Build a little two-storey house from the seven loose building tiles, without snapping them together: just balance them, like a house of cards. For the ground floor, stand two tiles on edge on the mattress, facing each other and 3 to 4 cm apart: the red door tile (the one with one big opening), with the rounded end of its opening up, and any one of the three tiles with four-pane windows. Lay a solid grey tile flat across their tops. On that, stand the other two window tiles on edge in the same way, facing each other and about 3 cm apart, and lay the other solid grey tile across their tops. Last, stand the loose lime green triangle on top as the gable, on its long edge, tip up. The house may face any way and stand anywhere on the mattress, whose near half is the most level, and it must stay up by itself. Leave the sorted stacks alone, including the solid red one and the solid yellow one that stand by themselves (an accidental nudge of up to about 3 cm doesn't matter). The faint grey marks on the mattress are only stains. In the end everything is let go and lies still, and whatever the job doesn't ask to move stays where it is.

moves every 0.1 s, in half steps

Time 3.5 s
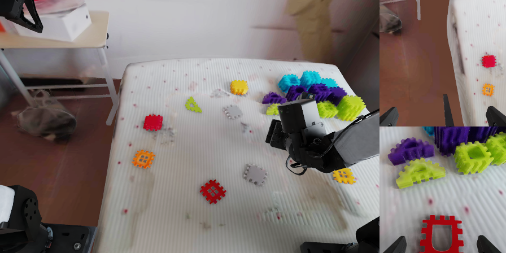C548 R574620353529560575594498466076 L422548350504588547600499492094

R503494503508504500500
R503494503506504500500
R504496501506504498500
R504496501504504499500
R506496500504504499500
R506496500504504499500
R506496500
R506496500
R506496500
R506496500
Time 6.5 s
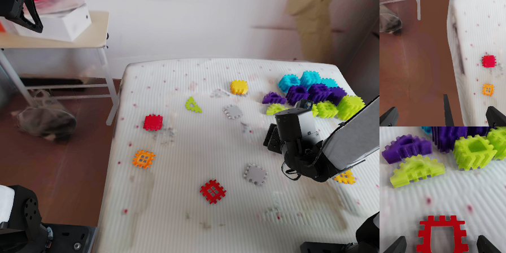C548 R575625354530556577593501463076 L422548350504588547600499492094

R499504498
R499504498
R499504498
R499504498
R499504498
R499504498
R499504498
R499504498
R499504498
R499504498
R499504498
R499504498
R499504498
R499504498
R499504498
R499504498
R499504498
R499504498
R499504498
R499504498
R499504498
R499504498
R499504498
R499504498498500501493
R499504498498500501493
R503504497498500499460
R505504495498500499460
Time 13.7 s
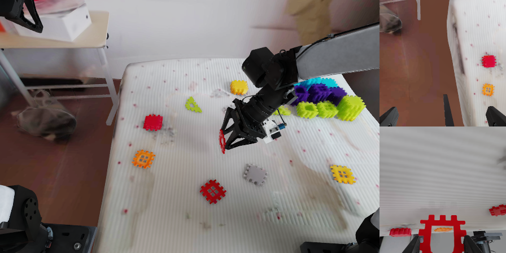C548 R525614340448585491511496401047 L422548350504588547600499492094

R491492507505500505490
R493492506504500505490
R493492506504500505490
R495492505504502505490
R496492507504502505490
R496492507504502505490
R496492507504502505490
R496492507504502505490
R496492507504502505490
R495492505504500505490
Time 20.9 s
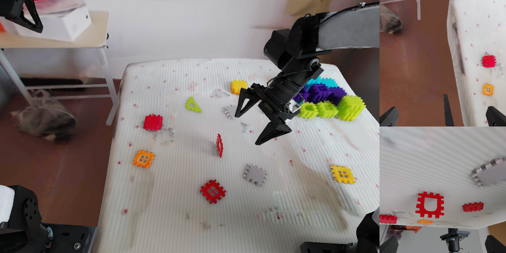C548 R539603339455587480539499408094 L422548350504588547600499492094

R584474464505452495500
R576474473505458496500
R580478476505456496500
R584482473505452496500
R575484477505458496500
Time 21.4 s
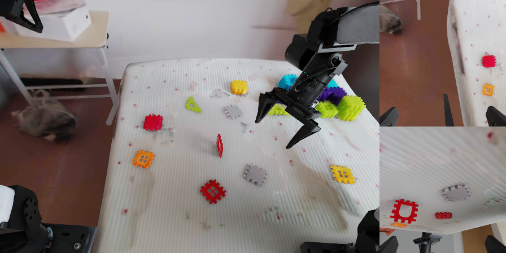C548 R552602336462588473557499418094 L422548350504588547600499492094

R580490476505456496500
R584494473505454496500
R576494475503458497500
R579500470501456498482
R582506465501452496482
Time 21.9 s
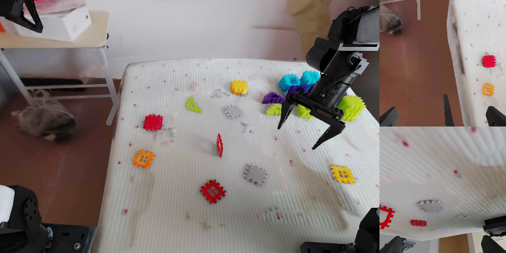C548 R566603334471591470574501433085 L422548350504588547600499492094

R574508467499458496490
R578512466499456496500
R582514467501454496500
R573514470499458498500
R577518472501458498500
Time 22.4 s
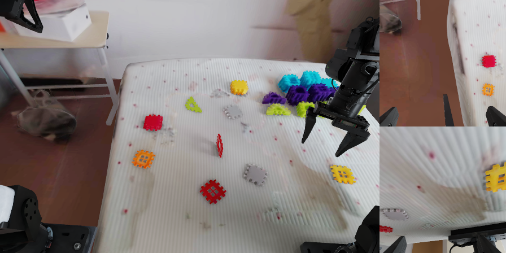C548 R581607329480592465587500451076 L422548350504588547600499492094

R579520478506454498500
R565516480504462499500
R562514483504462499500
R561514487506462498500
R560516485504464499500
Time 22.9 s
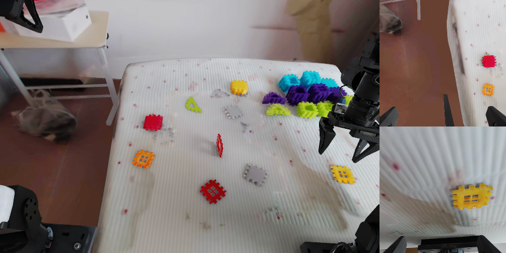C548 R594612326489593465596500472076 L422548350504588547600499492094

R558518484504466499500
R542522488502472499500
R533524491502478499500
R523522494500484500500
R517516495501488502500
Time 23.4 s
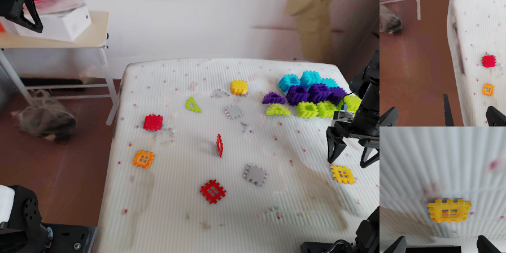C548 R601617325495594466599500484076 L422548350504588547600499492094

R511514495501492502500
R509514493
R505514495
R505516495
R505516495
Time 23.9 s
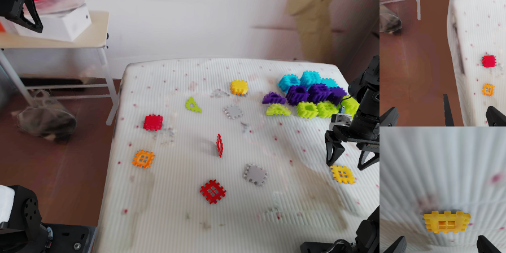C548 R602620325495594467599500486076 L422548350504588547600499492094

R504510493
R504504493
R504498493
R504498491
R504496491
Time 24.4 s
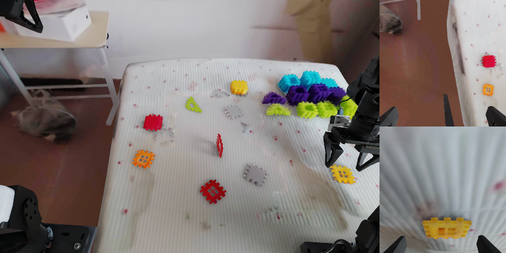C548 R602622325495594467599500487076 L422548350504588547600499492094

R504496491
R502496491
R502496491
R502496491
R502496491
R502496491
R502496491
R502496491
R500496492
R500496494
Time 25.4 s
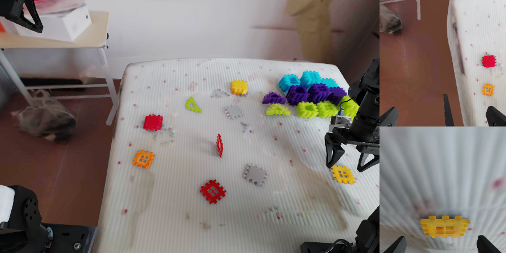C548 R602621325495594466599501487076 L422548350504588547600499492094

R499498496
R499498496
hold
R499498496
R499498496
R499498496
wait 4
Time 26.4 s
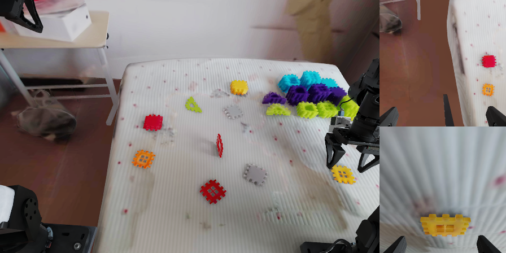C548 R602621324495594466599501487076 L422548350504588547600499492094

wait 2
R502502501
R504506501499500498500
R505510503
R505514503
R503518503
R504520505
R504518507
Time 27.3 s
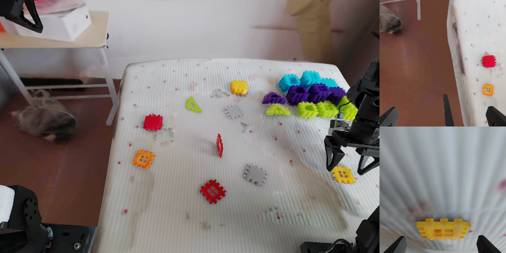C548 R603623323495593464599500487076 L422548350504588547600499492094

R505518509
R505514509
R504512507
R502510508
R502510508
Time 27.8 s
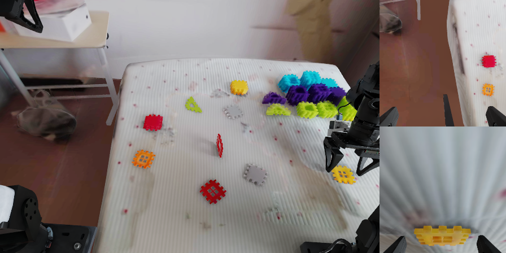C548 R603624323495593464599500487076 L422548350504588547600499492094

R502510508
R502508506
R502508506
R502506506
R502506506
R502506506
R502506506
R502506506
R502506506
R502504506
R502504506
R502504506
R502504506
R502504506
R502504506
R502504506
R502504506
R502504506
R502504506
R502504506
R502504506501500498493
R501504504501500498493
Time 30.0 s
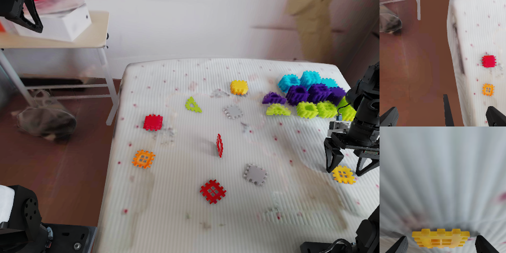C548 R603625323496593464599499487073 L422548350504588547600499492094

R499504504502500499460
R499504502502502499460
R499504502500502500460
R496504501500502500460
R497504503500502500460
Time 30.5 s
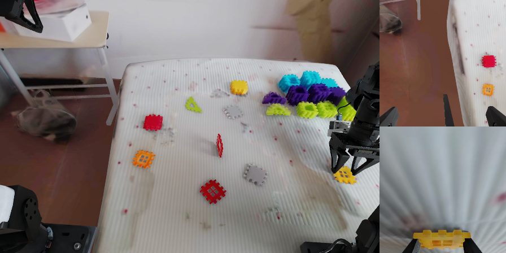C548 R604625324496593464599499487047 L422548350504588547600499492094

R497504503500502500460
R497482503506494500490
R495460504512488499490
R484448509523476500490
R474438511531468500490
R460442511534460501490
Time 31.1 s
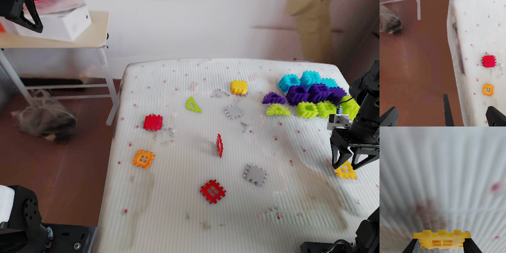C548 R602621326501597476600499498047 L422548350504588547600499492094

R451452509534458503490
R446462509533458505490
R445464513534458509490
R445464517534458511490
R443464518535456513490
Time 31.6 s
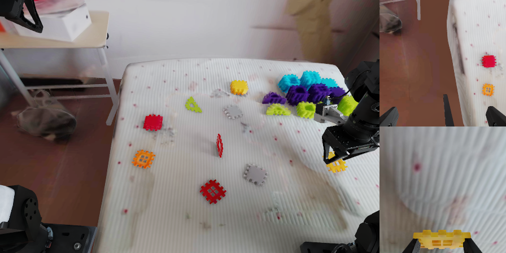C548 R594616328503600497597498525047 L422548350504588547600499492094

R438464517536456517490
R438464517534456520490
R436464518535456521490
R435464520535454521490
R431466519534454524490
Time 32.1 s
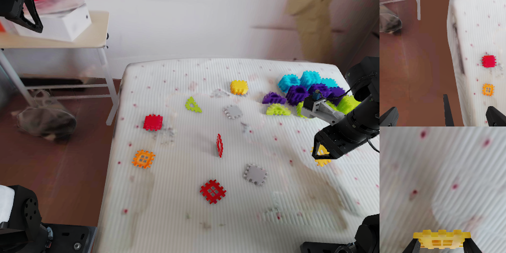C548 R584612330493598516587499549047 L422548350504588547600499492094

R431466519534454526490
R429468520533454530490
R428468518531452531490
R424466519532452533490
R422464519532450535490
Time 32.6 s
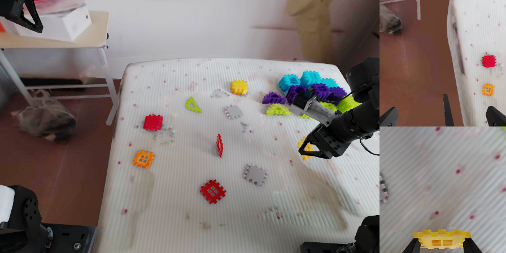C548 R575610333473593526572501570047 L422548350504588547600499492094

R422464517531450537490
R422464517532450539490
R419468516528450540490
R420474512524452541490
R420474510522452544490
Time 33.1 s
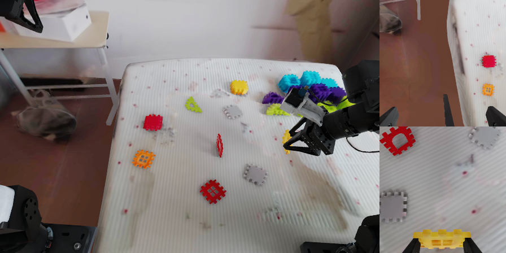C548 R564609337449581528550502586047 L422548350504588547600499492094

R420470510521450544490
R419470508519450547490
R420466512519450547490
R422456517522452548490
R423452521522452550490
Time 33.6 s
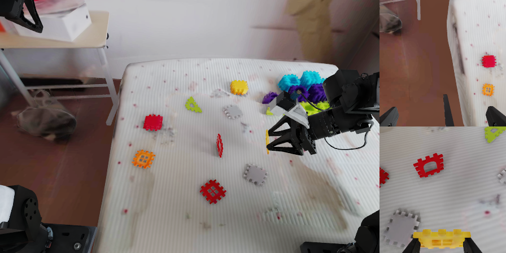C548 R553611338429568516527506596047 L422548350504588547600499492094

R426452516518454549490
R428454511512456551490
R435456505508460545490
R441458498503466543490
R452460492500472537490
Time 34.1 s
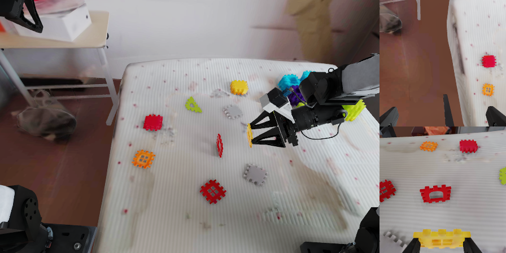C548 R542611343413549498498501600047 L422548350504588547600499492094

R458462491497476534490
R462472490495482528490
R462478490494488524490
R466480489493492521490
R473482493494496516490
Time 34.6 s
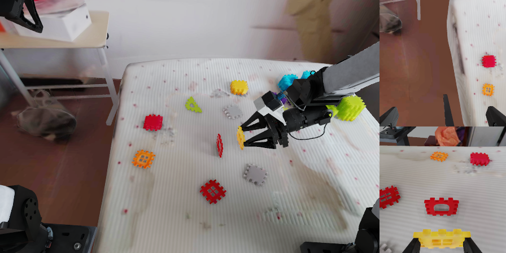C548 R537613342410541489488500599047 L422548350504588547600499492094

R479484498495498514490
R481484499495500514490
R482488497493500512490
R481490493491500513490
R483490490489500511490
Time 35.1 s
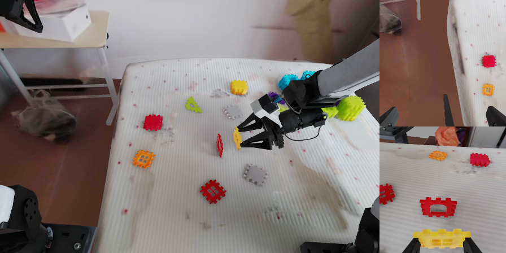C548 R535615343409540489487497599047 L422548350504588547600499492094

R485486490489502511490
R487480491489502511490
R489476491489502511490
R489474491489500511490
R489474491489500511490
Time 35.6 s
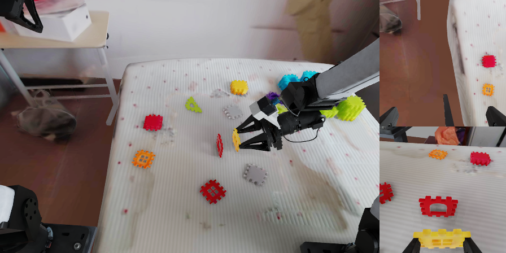C548 R535616343409540490487496599047 L422548350504588547600499492094

R489474491488500510490
R489474491488500510490
R489474491488500510490
R489474491488500510490
R489474491489500511490
R490476492488500510490
R493480496491502507490
R496482499493502506490
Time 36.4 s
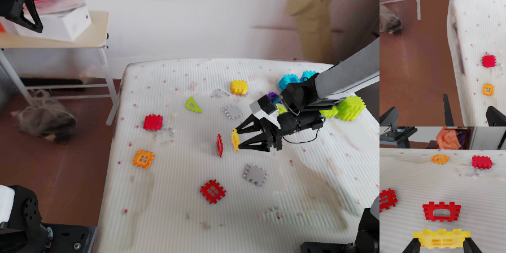C548 R534615341408537488487500599047 L422548350504588547600499492094

R496484499495502505490
R496486499
R496486499
R498486499
R498486499
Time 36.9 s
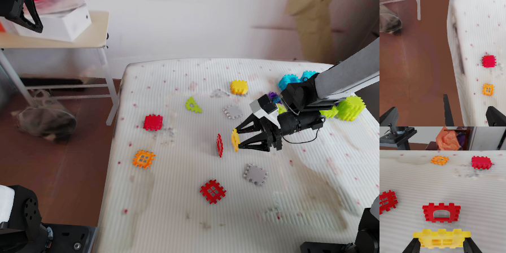C548 R534615341408537488487501599047 L422548350504588547600499492094

R498488499
R498488499
R498488499
R498488499
R498488499
R498488501
R498490501
R498492501
R500492500
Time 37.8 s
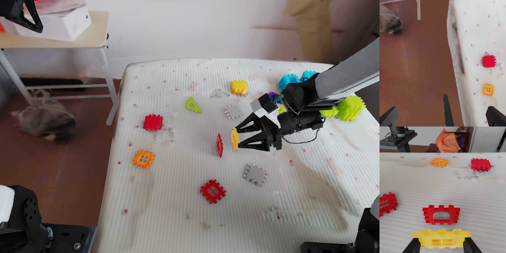C548 R534614341407535488488501599047 L422548350504588547600499492094

R500492500
R498498499
R498504499
R498508499502502499490
R497514497
R498518499
R497516503
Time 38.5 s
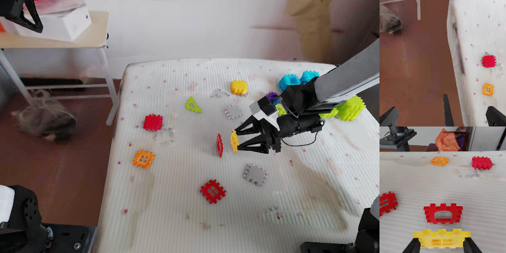C548 R533616341407535489488501599047 L422548350504588547600499492094

R499516502
R499520498
R499520496
R499518498
R499516498
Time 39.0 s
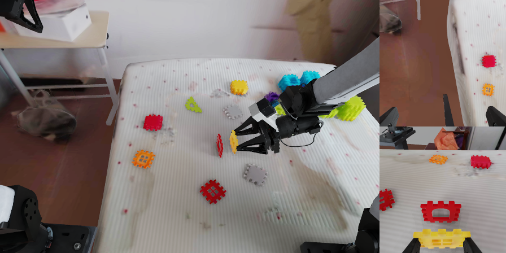C548 R533617341407535490489500599047 L422548350504588547600499492094

R499514498
R499512496
R499512496
R499510496
R499510496
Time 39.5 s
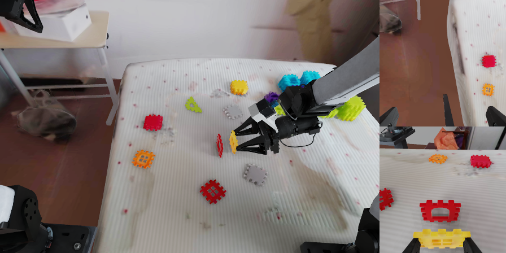C548 R533618342407535490489499599047 L422548350504588547600499492094

R499510496
R501510496
R499510496
R501508496
R501508496
R501508496
R501508496
R499506498
R499506498
R499506498
R499506498
R499506498
R501504498
R501504498
R501504498
R501504498
R501504498
R501504498
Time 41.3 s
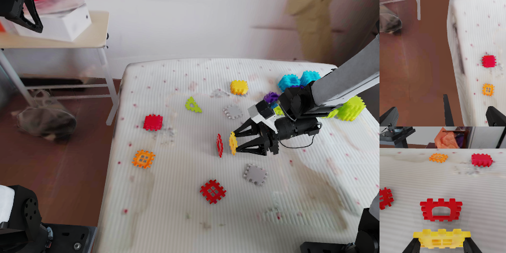C548 R533618341407535489489500599047 L422548350504588547600499492094

hold
hold
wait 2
R500502500500500500540
R500500500502500499540
R500500500502500499540
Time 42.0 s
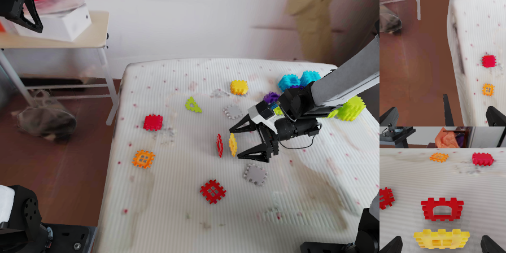C548 R533619341407535489489501599087 L422548350504588547600499492094

R500500500502500499510
R499498504502500499505
R499498504
R499498504
R499498504
R499498504
R499498504
R499498504
R499498504
R499498504
R499498504
R499498504
R499498504
R499498504
hold
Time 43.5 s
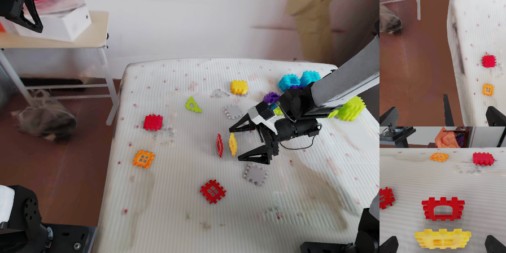C548 R533619341407535489489501599093 L422548350504588547600499492094

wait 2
R514488505
R528478505
R536474494502508491500
R543476482501516481500
R537482467500526471500
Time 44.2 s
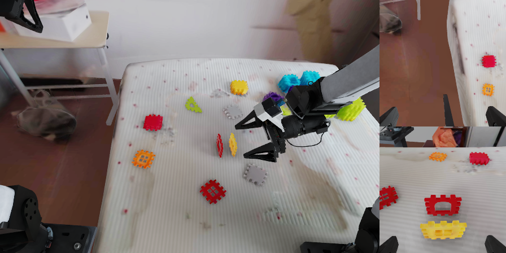C548 R536616341408538492491500600093 L422548350504588547600499492094

R527488470500532463500
R523500477497536459500
R521508486497540457500
R519512484492542457500
R522514482492544457500
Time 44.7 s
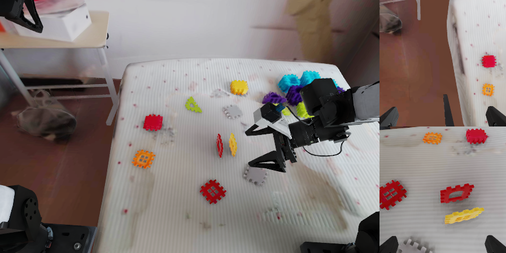C548 R540613332421560509511500599093 L422548350504588547600499492094

R525512485490544457500
R527512484488546458500
R528514482486546458482
R530518475482546459482
R532520474481544462490
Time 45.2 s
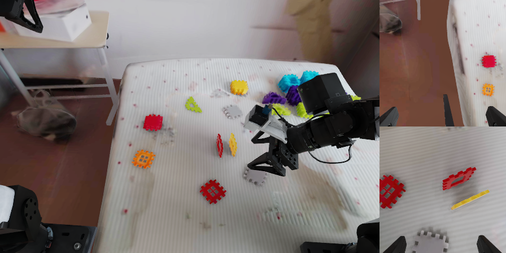C548 R541612328438576520530499596076 L422548350504588547600499492094

R533522478482540466500
R533522483486536471500
R528518488489532474500
R524520489495526481500
R520522490498520484500
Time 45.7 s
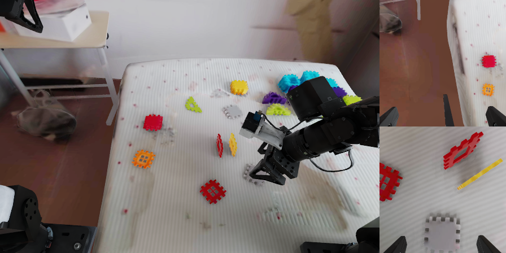C548 R544615323456588520546503589076 L422548350504588547600499492094

R519520495501514489500
R516520498502510493500
R512520505503508497500
R507518509506504498500
R505520511506504498500
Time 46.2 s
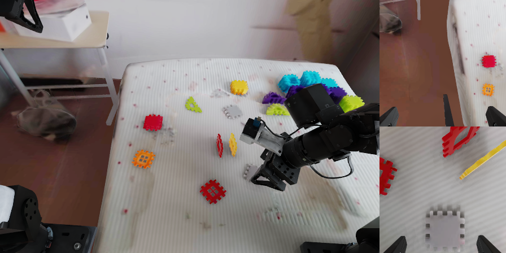C548 R545619321460589520550503587076 L422548350504588547600499492094

R505522511506504498500
R505520509506504498500
R505514509506502498500
R503508512508502498500
R503506510506502498500
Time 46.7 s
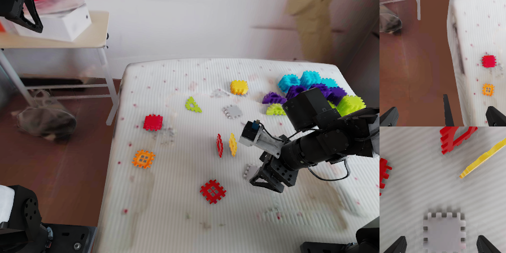C548 R545621321460589520550503586076 L422548350504588547600499492094

R505506509506502498500
R504506507
R504506507
R506506507
R506506507
R505506505
R505506505
R505506505
R505506505
R506506507
R504504505
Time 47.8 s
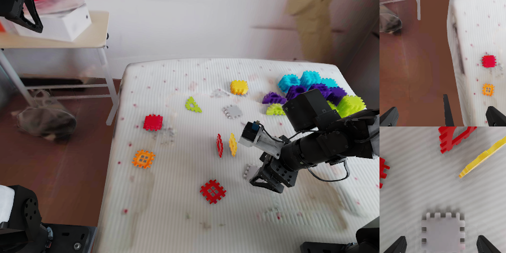C548 R546621321461589521550502586076 L422548350504588547600499492094

R502502508
R502500506
R503502503
R503502503
R503502503
R503502503
R501502504
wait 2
